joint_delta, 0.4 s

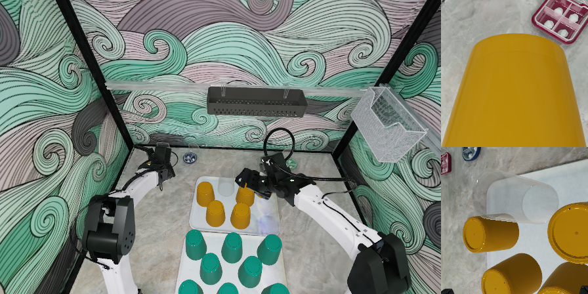R joints 28 101 84 -32 -15 44, 400 -43 187, 45 52 -72, -2 -80 -59, 86. L joints -4 113 82 -27 -24 -28, 489 340 95, 52 37 -77, 54 -84 -4, 83. Camera -46 39 852, 69 3 -72, 5 -100 1

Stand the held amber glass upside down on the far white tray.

R474420353741341659501 L484384403580616695459
